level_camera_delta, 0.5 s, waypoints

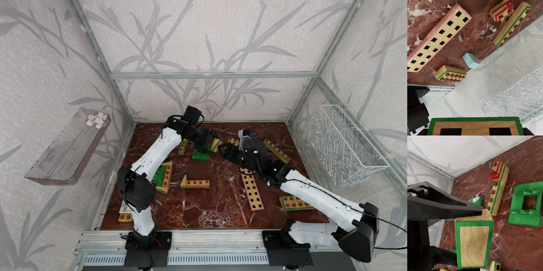R 87 596 419, -56 43 71, 70 70 13, 56. L 50 616 453, 74 66 7, 37 -50 78, 63. Camera 886, -1 77 64, 100 1 0

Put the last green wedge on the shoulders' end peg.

R499492503503502503499 L500498500501500500459
